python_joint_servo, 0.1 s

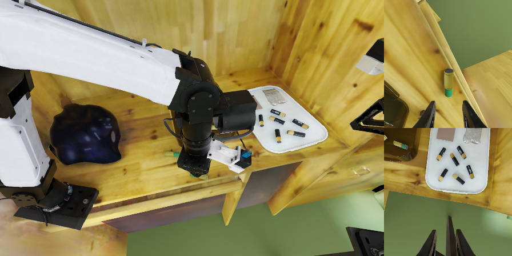R joints 40 52 55 -63 5 9, 177 -269 197, 43 25 -87, 50 -87 0, 26. L joints -71 118 89 -63 1 24, 118 42 55, -3 3 -100, -99 10 3, 36. Camera -77 -5 439, 64 17 -75, 17 -98 -7
right.servo_j([0.705, 0.916, 0.953, -1.103, 0.089, 0.155])
right.gripper.move(0.026)
left.servo_j([-1.244, 2.055, 1.549, -1.105, 0.016, 0.418])
left.gripper.move(0.036)

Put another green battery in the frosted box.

right.gripper.move(0.027)
left.servo_j([-1.254, 2.024, 1.530, -1.079, -0.004, 0.424])
